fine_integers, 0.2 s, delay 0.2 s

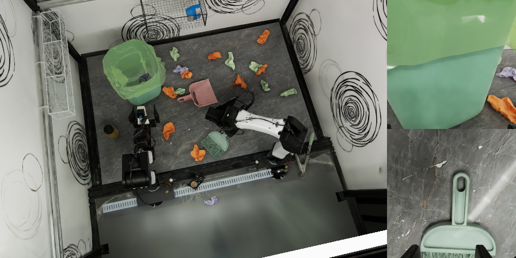R 184 -100 91, 10 -11 -99, -84 -54 -3, 46. L 347 268 129, 98 -13 -14, -13 -99 0, 92. Camera -103 135 1350, 24 -6 -97, -21 -98 1
18395,-9977,9076,27127,-14811,2209,4617,34674,26822,12885,23036,-1513,19997,9200

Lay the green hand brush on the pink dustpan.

17525,-11276,7136,26565,-14634,2332,5326,34674,26822,12886,23025,-1522,20009,9200
